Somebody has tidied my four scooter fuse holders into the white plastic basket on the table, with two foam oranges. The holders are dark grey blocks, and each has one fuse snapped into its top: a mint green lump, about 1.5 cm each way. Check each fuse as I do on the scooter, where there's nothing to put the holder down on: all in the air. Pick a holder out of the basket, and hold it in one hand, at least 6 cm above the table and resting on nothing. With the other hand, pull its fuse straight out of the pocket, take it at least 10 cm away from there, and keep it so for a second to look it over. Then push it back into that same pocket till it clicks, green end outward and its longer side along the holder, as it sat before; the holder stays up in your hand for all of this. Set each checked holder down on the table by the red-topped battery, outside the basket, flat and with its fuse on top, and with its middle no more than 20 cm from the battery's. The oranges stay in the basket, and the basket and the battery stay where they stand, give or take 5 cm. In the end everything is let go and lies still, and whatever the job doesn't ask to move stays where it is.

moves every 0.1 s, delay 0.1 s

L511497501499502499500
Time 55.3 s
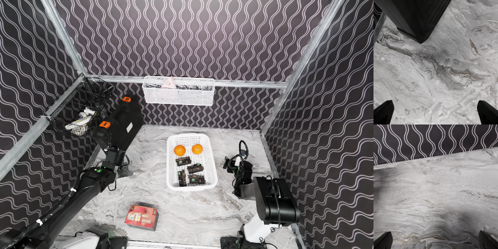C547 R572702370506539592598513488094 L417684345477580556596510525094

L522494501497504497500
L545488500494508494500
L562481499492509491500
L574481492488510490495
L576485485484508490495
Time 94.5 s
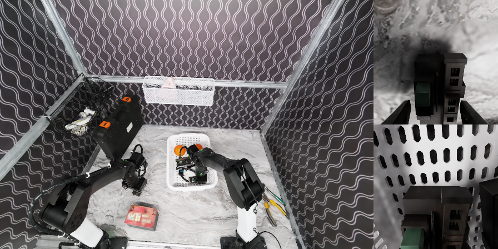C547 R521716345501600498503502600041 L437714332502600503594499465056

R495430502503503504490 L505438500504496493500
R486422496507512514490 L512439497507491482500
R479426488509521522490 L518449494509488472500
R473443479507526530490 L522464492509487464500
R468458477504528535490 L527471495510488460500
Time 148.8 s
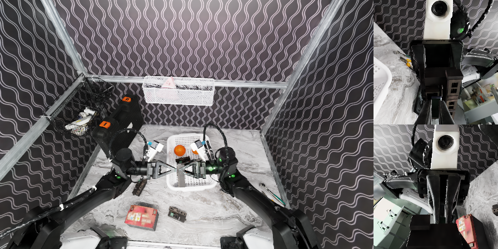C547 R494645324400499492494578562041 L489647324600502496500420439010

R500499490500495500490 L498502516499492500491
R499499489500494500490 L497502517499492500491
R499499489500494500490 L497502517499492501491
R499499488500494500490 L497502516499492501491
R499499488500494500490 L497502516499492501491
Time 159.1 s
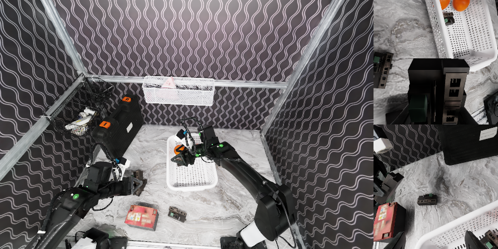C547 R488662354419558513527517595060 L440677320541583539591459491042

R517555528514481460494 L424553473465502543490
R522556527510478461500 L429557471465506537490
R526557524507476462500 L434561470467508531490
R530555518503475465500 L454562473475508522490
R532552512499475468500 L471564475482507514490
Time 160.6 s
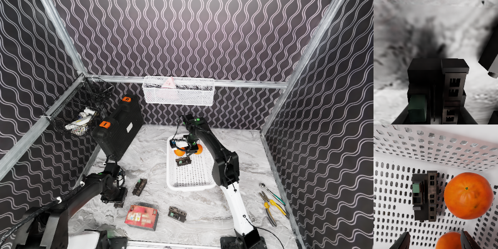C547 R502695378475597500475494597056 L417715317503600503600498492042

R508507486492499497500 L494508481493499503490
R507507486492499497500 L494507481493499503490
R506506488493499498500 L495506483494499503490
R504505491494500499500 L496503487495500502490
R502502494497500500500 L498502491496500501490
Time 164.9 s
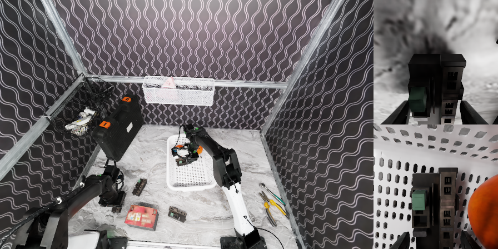C547 R504712376475597496476498597056 L415716311500600496600500493056

R501514498497501498500
R501514498497501498500
R501514498497501498500
R502512499497501498500
R501508500
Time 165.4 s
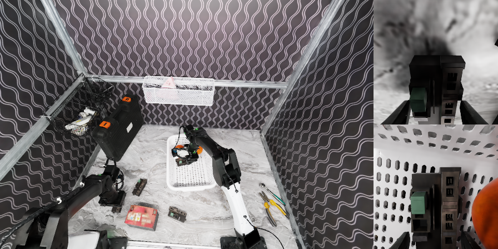C547 R504715375476597494477501597056 L415715312500600496600500493056

hold
R500497502
R500495502
R501497500
R501498499
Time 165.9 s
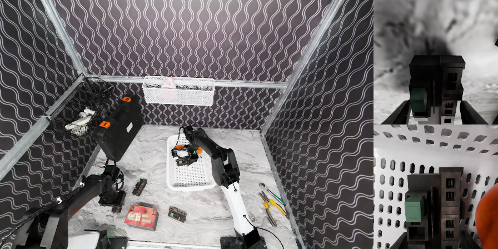C547 R504716375476597494477501597056 L415715312500600496600500493056

R501499499
hold
hold
hold
hold
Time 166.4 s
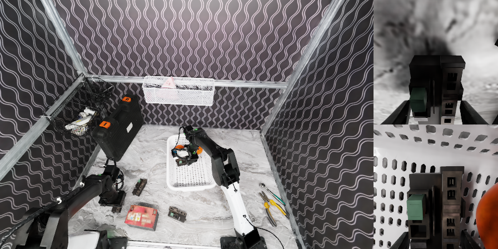C547 R504715375477597493477501597056 L415715312500600496600500493056

R500500500500500500460
R500500500500500500460
R500500500500500500460
R500500500500500500460
R500500500500500500460
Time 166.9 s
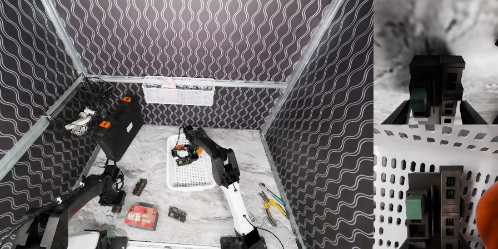C547 R504715375477597493477501597041 L415715312500600496600500493056

R499490500 L500490501
R499479500 L500480501
R498456500502502502490 L504458502503498498500
R498438498503503503490 L507442500505497495500
R492427488506512509490 L519443500511493485500
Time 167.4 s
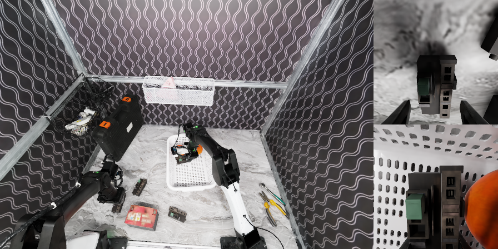C547 R504706376477597496480500598041 L416701316502600506600498493056

R486417481511520515490 L531453500516489476500
R480419471512527522490 L540466500518489468500
R471427473514530528490 L546470507520490463500
R467441475512532535490 L549472514521494460508
R466452476509534539490 L551470520522497458508
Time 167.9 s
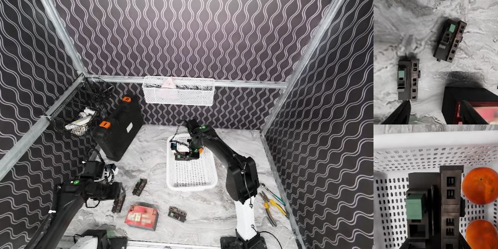C547 R501684360460591515513490599041 L428686317535587534593463500061

R466454476505533543490 L552462526524502456510
R463448478504531547490 L553456528525506455507
R462443479502527551490 L552450527525512456510
R462442478500524554490 L552445524524516458507
R463443476496519555490 L549442519523521462509
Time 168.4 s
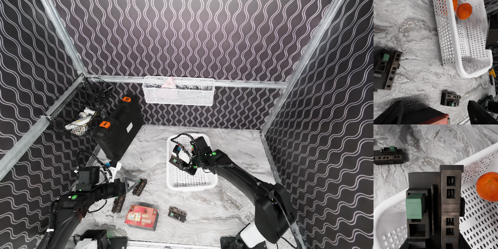C547 R494678344434568532550508586041 L445673325573549548563425482077

R463442475494516556490 L547441514522525466506
R465440475491511556490 L544443508521527471500
R467438473490507557490 L542446503520529474500
R473437473490503554490 L538452498518530479500
R478436471490500552490 L533455493518529483500
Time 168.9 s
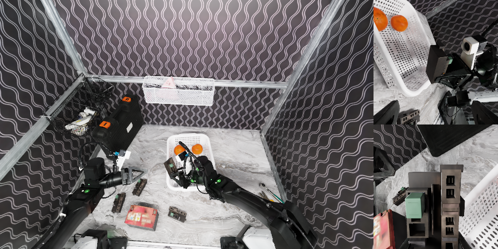C547 R484675332414538534550548572041 L459659330593517531529414459081

R484435472492497547490 L529462490518527487500
R489435472494496544490 L526464490518525489500
R494440475497495539490 L521469490517522492500
R498446476498495534490 L517474490515519494500
R501453479499495528490 L513480490514516495500
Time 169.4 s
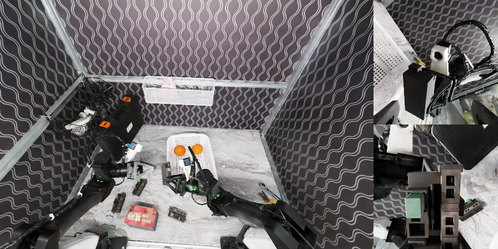C547 R479666322404506529523576561041 L469651329600502505504417445081

R503459481500495524490 L511485491512513497500
R503465486503496519490 L507490492509509498500
R503470490505498515490 L505491493508506498500
R503474493506499512490 L503493494506505499500
R504476493506499510490 L503496496504504499500
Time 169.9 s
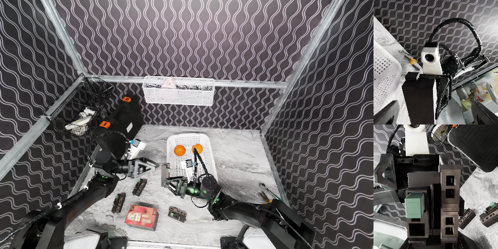C547 R478661319404496527513581558041 L470648328600499497498420440081

R504479494506499509490 L503497496504503499500
R504481495507499508490 L503498497504502499500
R503481495507499508490 L502498497503502500500
R503481496506500507490 L501499498
R502485497505500505490
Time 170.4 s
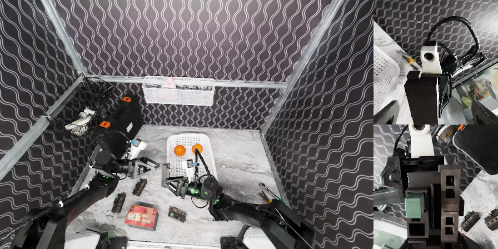C547 R479659318404491526508579560041 L471647327600499494496422438081

R502489498503500504490
R502492500503500503490
R501495500
R501498500
hold
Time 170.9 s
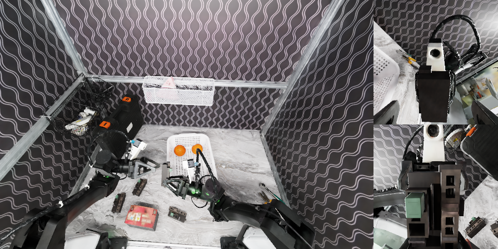C547 R479656317404486525505577563041 L471648327600499494496422438081

hold
hold
hold
L506502503501497500500
L513506507501494501500
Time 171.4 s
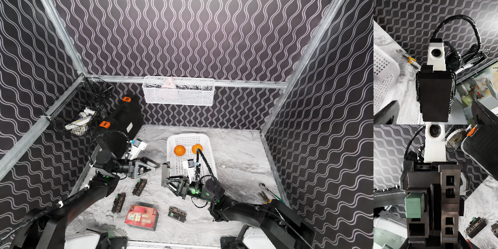C547 R479656317404486525505577563041 L472648326600499494496422438081

L519504506501494501500
L521501506502494501500
L519499505502495500500
L518498505501496500500
L513498503500498500500
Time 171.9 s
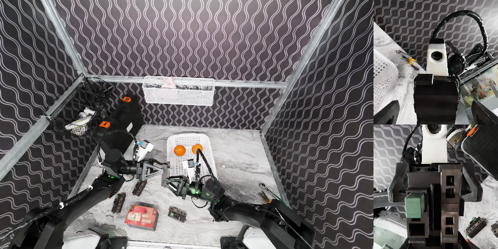C547 R479656317404486525505577563041 L480648325600500494497423436081

L510498501500500499500
L505501502
L502503503
L501503504
L501503504
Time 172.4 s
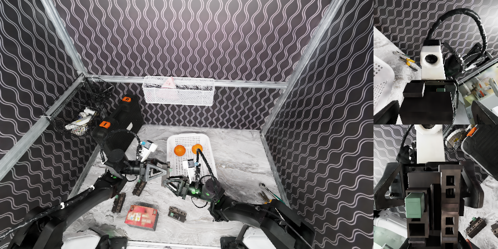C547 R479656317404487525505577563041 L482647324600500493495424435081

L501503505
L500503505
L500503504
L500502502
L500502501
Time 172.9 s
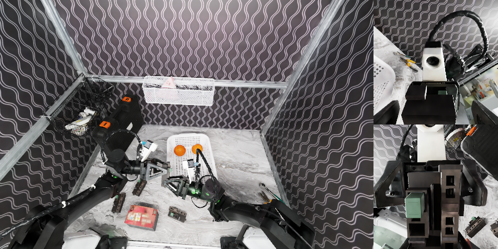C547 R479656317404487525506578563041 L482647325600499494496424436081

L500502501
L500503500
L499503500
L499502499
L499502499
L500502499
hold
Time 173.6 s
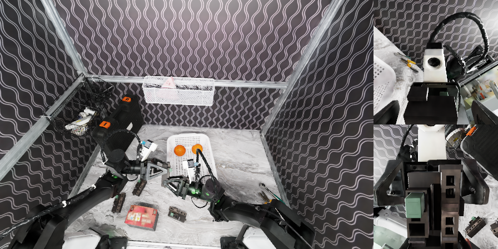C547 R479656317404487525506578563041 L482648326600499495496423436081

L500501499500500501460
L499501499500500501460
L499501499500500501460
L500499499501500500460
L500499498501501500460
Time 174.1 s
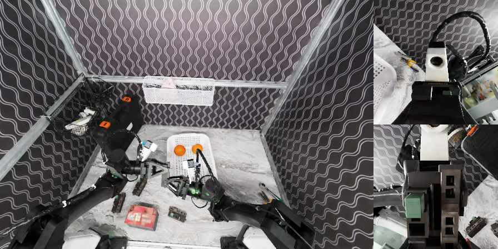C547 R479656317404487524505577563041 L482648326600500495497423437041

L500499499501500500460
L500499499501500500460
R500500501499501499516
R500500500499501499516
R500500500499500499514
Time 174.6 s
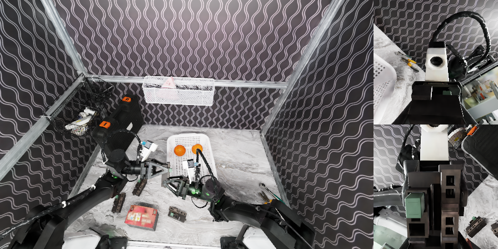C547 R479656317404487524505577563055 L482649326600500495497423437041

R499502502 L500498499
R499503502 L500497500
R498503501 L499497500
R505502501500500500512 L500497500
R512500501500500500512 L500497500
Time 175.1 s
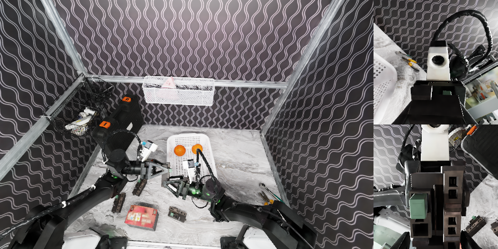C547 R479656317404487524506578563061 L482649326600500495497423436041

R516497502500498499507 L500498500
R519494501500496498500 L500498500
R514487504499490493500 L500498500
R509484507498485489500
R502479509498482487500
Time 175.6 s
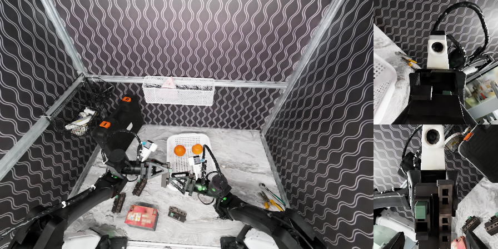C547 R486649323403491522508576564067 L482648325600500495497423436041

R498483505498481487500
R496497497496484488474
R495508494495487490474
R496514494494491493487
R498511497496495496500
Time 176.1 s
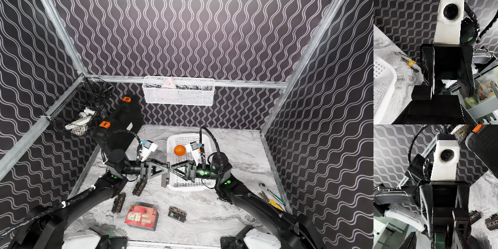C547 R485645324400501508506577564042 L482648325600500495497423436041

R499504499498497498500
hold
hold
R500498500
R500497500
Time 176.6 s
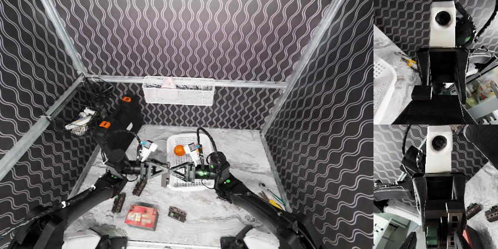C547 R485647324400503507507578562042 L482648325600500495497423436041

hold
hold
hold
hold
hold
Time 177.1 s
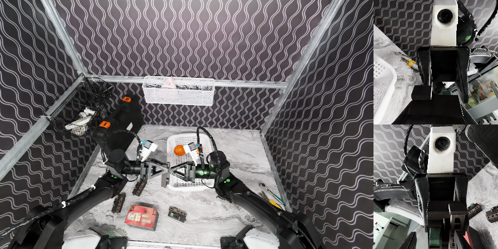C547 R485646323400503506506578562042 L482648325600500495497423436041

R499500501501501499500
R498500501
R498499501
R498500501
hold
hold
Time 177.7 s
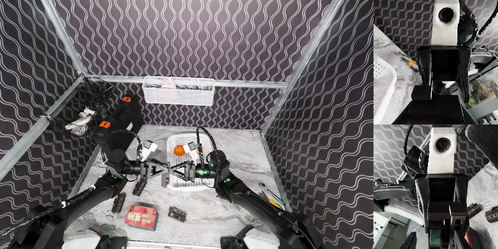C547 R485646324400504506506577563042 L482648325600500495497423436041

R499500501500501499460
R499500501500501499460
R499500500500501500481
R500500500500501500491
R500500500500501500491
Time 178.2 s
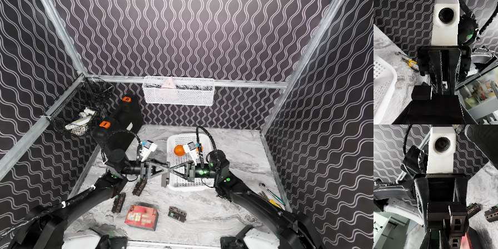C547 R485646324400504506507577563010 L482648326600500495497423436041

R500500500500501500491
hold
hold
hold
hold
R503499502 L498500501
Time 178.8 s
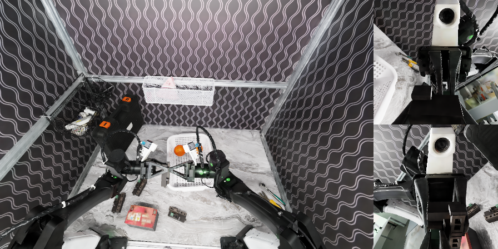C547 R485646324400504506507577563010 L482648326600500496497423436041

R505499503500501500491 L496500503500499500490
R508498505501502500491 L494500504
R510497505501503500491 L493500505500498500490
R514495507502504501491 L489500508500496500490
R517494509502504501491 L486500510500495500490
R522493511503505501491 L483500513500494500490
R522493509503505501491 L483501512500494500490
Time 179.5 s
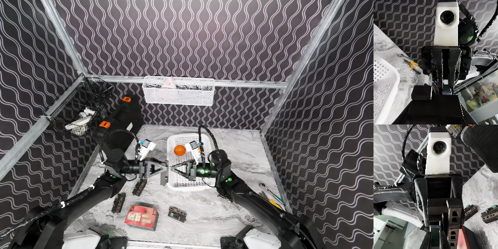C547 R489644327401504512511576564010 L479647329600500501500424436041

R522499507501504500491 L490503505499497500490
R525504510499506500491 L494503502
R533509517497508499491 L497503499
R537509519497509499491 L497504499
R536508518496509499491 L497504499
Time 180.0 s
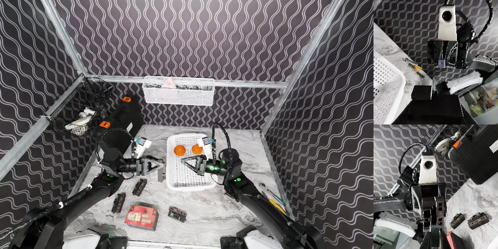C547 R502643336404503529521575562010 L477647330600499503501424435041

R533507514497507499491 L497504499
R524507507497504499491 L498504500
R518507504497501500491 L499502500
R509507498497498500491
R505507495498497500491
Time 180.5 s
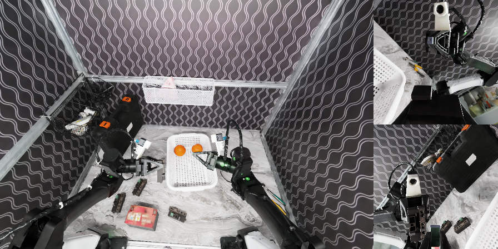C547 R511644341408504538528576559010 L477648330600500503502423436041

R501506493498496500491
R501506493498496500491
R501505494498496500491
R501504494498497500491
R501504495499497500491
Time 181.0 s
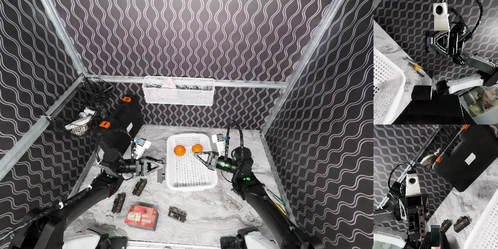C547 R511645340407504537527577558010 L477648330600500503502423436041

R501503496
R501501498
hold
hold
hold
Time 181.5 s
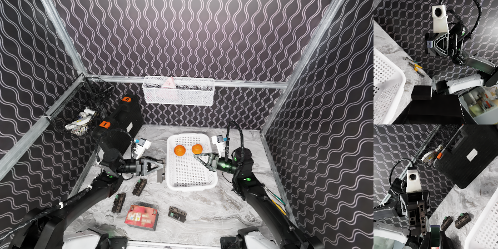C547 R511645339406505535525577558010 L477648330600500503502423436041

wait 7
R495499495500497500491 L501500499
R491499490500493500491 L502500498500501500490
R482500480500487500491 L504500495500503500490
R475500472500481501491 L507500493500504500490
R468501467499477501491 L509500491500505500490
R465501467499476501491 L511500489500506500490
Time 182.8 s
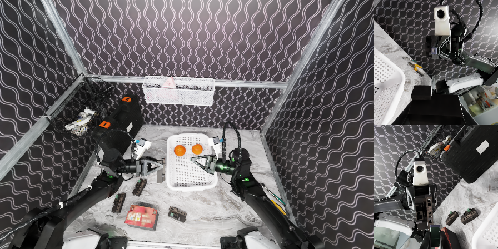C547 R505645333402504521517578561010 L478648329600500502501423436041

R465500472500479501491 L511500490500505500490
R467496476501482501491 L510500492500505500490
R472493484503486502491 L509500494500504500490
R474492489503490502491 L509500496
R478493494502493502491 L508500498
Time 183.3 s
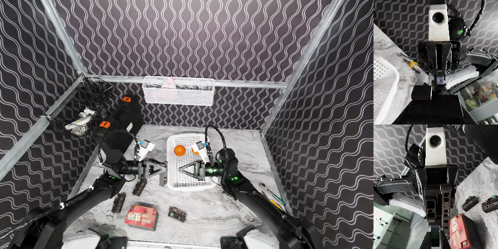C547 R493647324400504499503579561010 L480648326600500497497423436041

R481493497502496501491 L507500499
R487493501 L505500501
R492494503 L505500502
R494496504 L504500502
R495496503 L504500502
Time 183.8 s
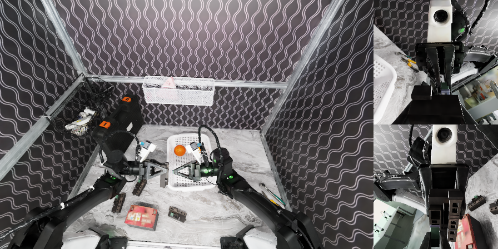C547 R489647322400504495500578562010 L481648325600500495496423436041

R495496503 L503500502
R495496503 L502499503
R496496502 L501497502
R497498502 L501497502
L501498501
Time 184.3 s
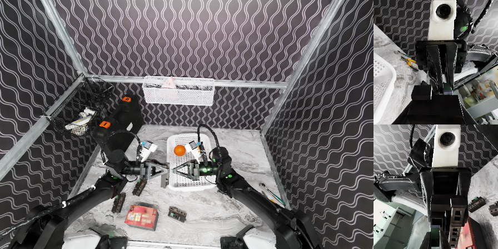C547 R488646323400504495500578563010 L482648325600500494496423437041

hold
hold
hold
R498499499
R496500498
R494500498
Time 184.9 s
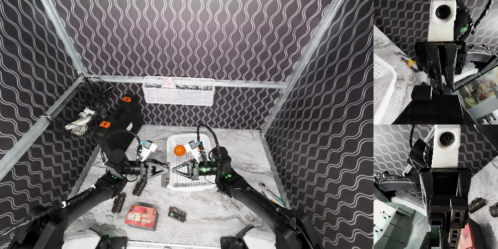C547 R487646323400503495499578563010 L482648325600500495496423436041

R494501499
R496501501
R496501502
R496501501
R497501501
